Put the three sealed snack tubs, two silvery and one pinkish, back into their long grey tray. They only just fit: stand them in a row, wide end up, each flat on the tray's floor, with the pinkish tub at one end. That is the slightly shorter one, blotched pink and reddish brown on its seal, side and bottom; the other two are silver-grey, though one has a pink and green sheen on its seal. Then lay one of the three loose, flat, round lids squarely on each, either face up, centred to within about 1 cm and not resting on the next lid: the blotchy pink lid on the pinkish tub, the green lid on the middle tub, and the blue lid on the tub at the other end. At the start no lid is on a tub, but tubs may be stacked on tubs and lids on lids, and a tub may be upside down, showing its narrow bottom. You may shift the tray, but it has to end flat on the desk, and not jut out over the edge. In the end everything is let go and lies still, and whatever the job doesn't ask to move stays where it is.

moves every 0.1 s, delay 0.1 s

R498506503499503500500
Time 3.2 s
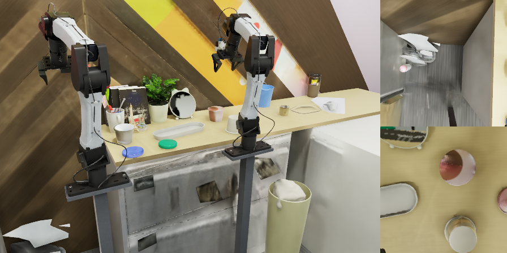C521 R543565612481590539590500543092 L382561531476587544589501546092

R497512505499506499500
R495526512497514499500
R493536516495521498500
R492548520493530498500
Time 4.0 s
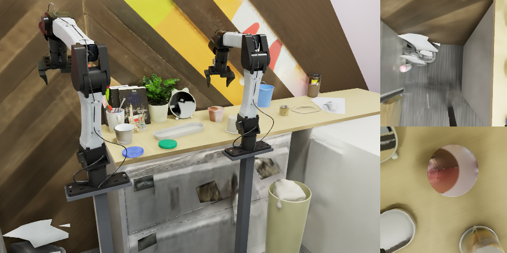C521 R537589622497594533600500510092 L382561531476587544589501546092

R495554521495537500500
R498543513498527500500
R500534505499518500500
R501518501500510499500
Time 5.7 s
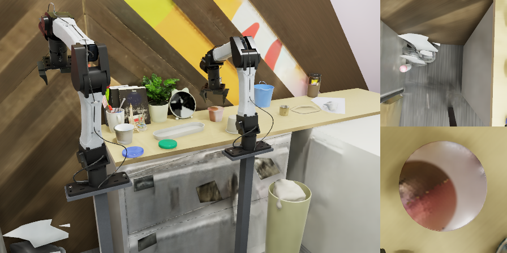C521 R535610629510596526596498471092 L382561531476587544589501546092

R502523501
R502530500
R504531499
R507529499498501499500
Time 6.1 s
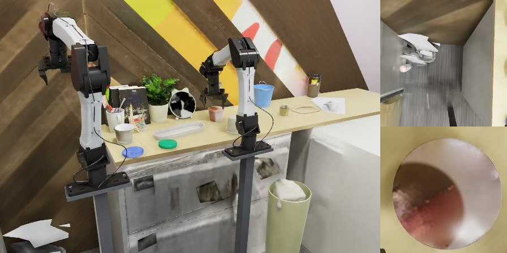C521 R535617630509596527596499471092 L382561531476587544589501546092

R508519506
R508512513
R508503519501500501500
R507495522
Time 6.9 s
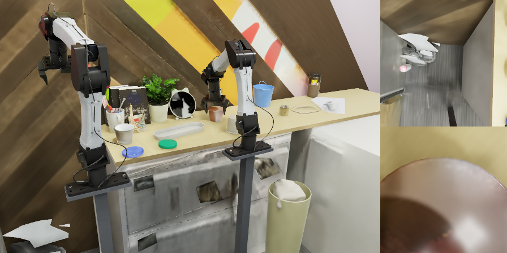C521 R537626634511596525595497470092 L382561531476587544589501546092

R502493516
R502495516501498501500
R502495516
R502494514
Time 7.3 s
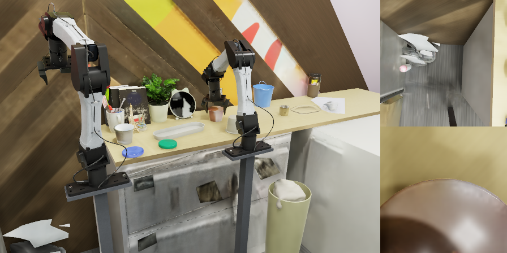C521 R538626637511596525595497471092 L382561531476587544589501546092

R502492511
R501491510
R500491510
R500491510
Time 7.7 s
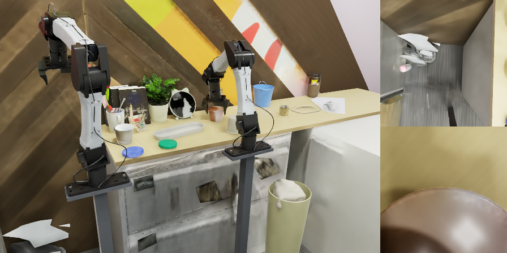C521 R538627638512596525596496471092 L382561531476587544589501546092

R500491510
R500492508
R500496504
R499498501
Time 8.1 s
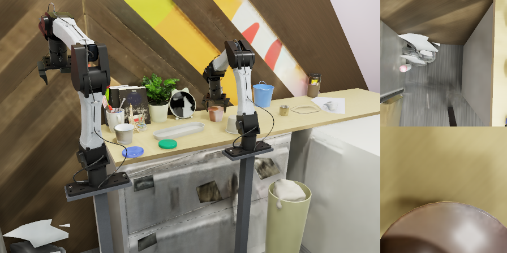C521 R538625640510596527596498471092 L382561531476587544589501546092

hold
hold
hold
hold
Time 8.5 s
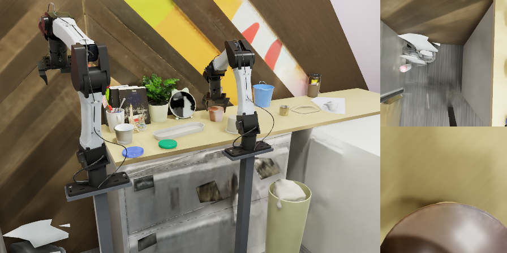C521 R538625640509596527596499472092 L382561531476587544589501546092

R499500499499500500478
R498500499499499500478
R498500500500499500483
R498500500500499500483
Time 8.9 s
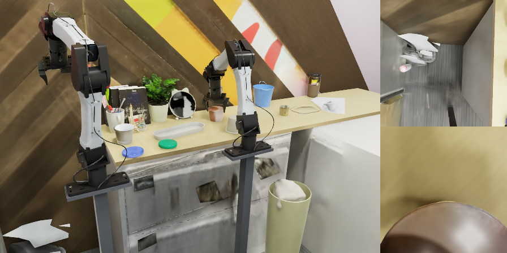C521 R538624640509596526596498472087 L382561531476587544589501546092

R496491499500499500483
R494482499501498501490
R488471492
R483463485503499501490
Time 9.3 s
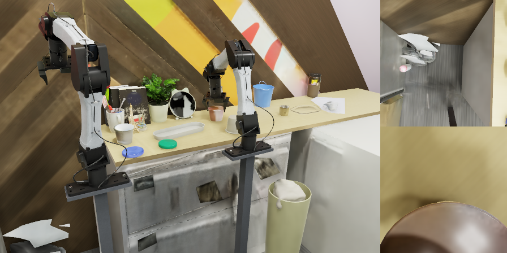C521 R538623639510597523596497472087 L382561531476587544589501546092

R473465464504500500490
R463468452506501501490
R460473443506503501490
R464481439504505500490
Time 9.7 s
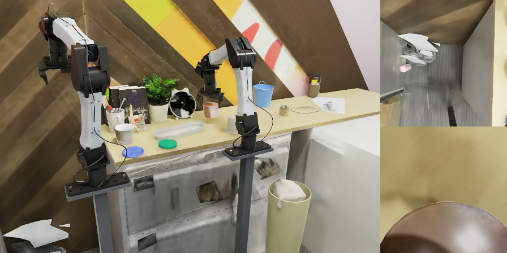C521 R528615627508597523597497477087 L382561531476587544589501546092

R465484441504507500490
R465483442505508500490
R469485446505509501490
R473489451505509501490
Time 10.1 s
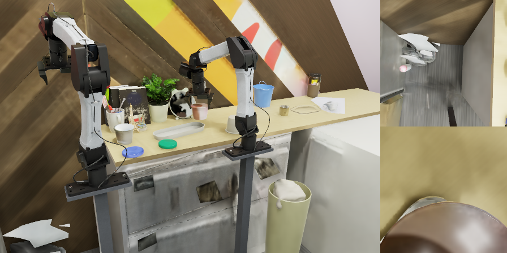C521 R514610607509597522598496479087 L382561531476587544589501546092

R485499470506509501490
R493508486506508502490
R503508496505507501490
R507504497504504499490
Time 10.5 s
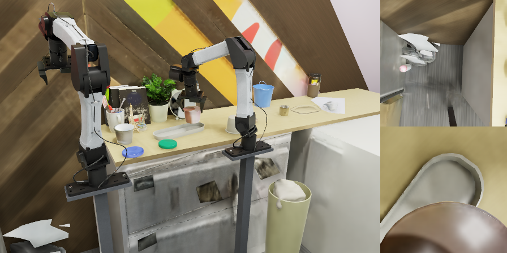C521 R507611597509597523596498474087 L382561531476587544589501546092

R506500497504502499490
R505499498504501499490
R505499498504501499490
R505499498504501499490
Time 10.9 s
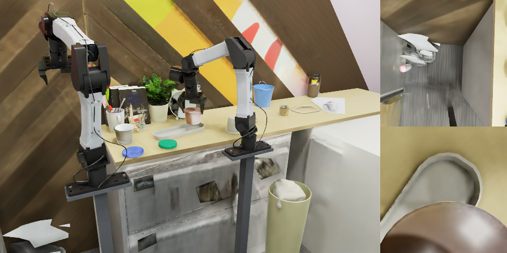C521 R507612597510597523596497472087 L382561531476587544589501546092

R504498499503501499490
R503496500
R501498500
hold
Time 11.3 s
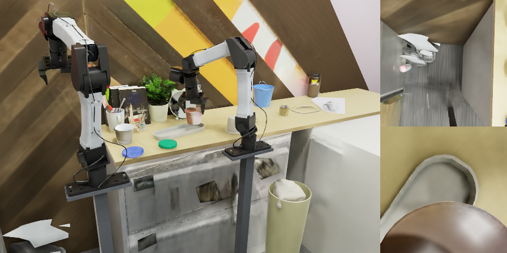C521 R508612596511596526596497471087 L382561531476587544589501546092

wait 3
R500499508500501501490
R500498517
R499501526
R498503534
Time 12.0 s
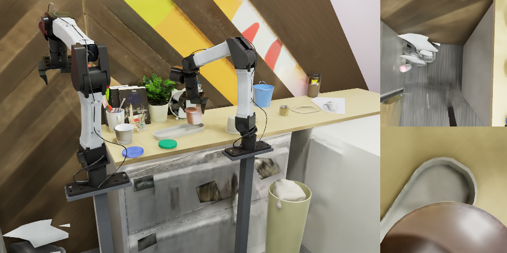C521 R509612598511596526595498470087 L382561531476587544589501546092

R497514526
R499521514498498499490
R501524504496498498490
R505523500495499496490
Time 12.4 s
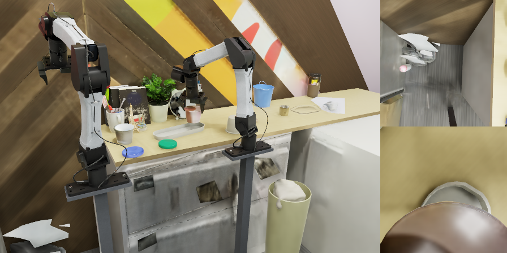C521 R508614605508595529595501469087 L382561531476587544589501546092

R504522500496499497490
R503521501496499498490
R504521501496499498490
R503518501496499497490
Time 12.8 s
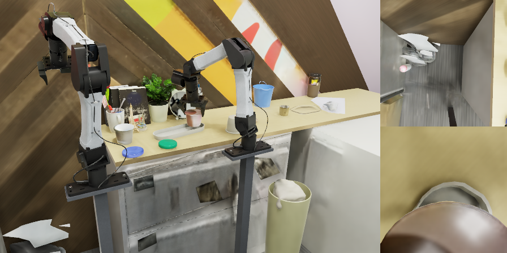C521 R508618604509595528595500469087 L382561531476587544589501546092

R505516503496500498490
R507514505497500498490
R509514505497500498490
R508512504497498498490
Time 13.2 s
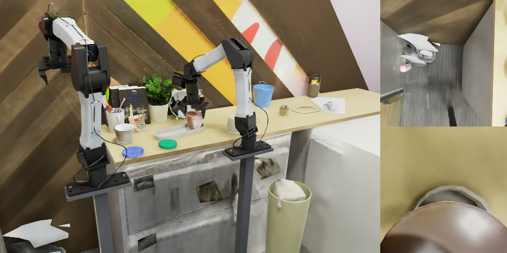C521 R509620605510596528595499469087 L382561531476587544589501546092

R506510504498498499490
R504508503498498499490
R504506502
R503505503
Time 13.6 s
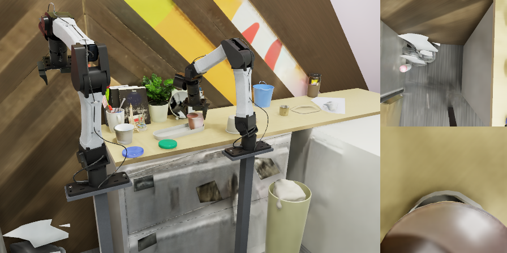C521 R511622606510595528595499470087 L382561531476587544589501546092

R503505503
R502505502
R501505501
R500505500
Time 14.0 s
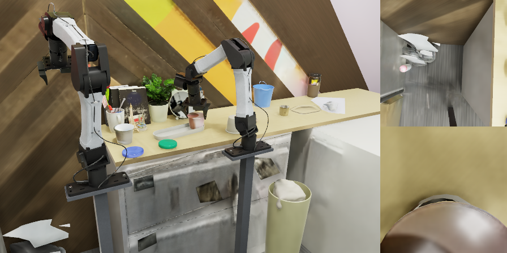C521 R511622606510595528595498470087 L382561531476587544589501546092

R500505499
R500504499
R500502499
hold
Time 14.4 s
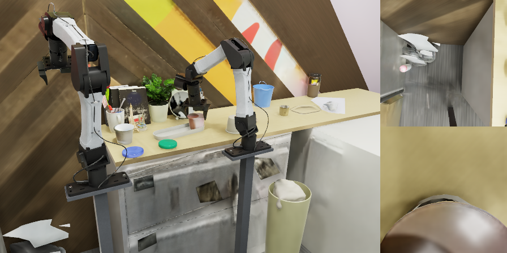C521 R511623606510596527596498471087 L382561531476587544589501546092

hold
hold
R499500500500500500514 L506505503500503500500
R499500499500499500505 L512510505500505500500
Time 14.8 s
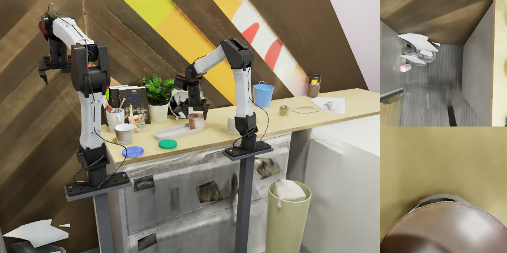C521 R511623606510596526596498471087 L382561531477587543589501546092

L525520511501510500500
L536525514502515501500
R497500498 L548533516502519501500
R496500497 L553539518502521500500
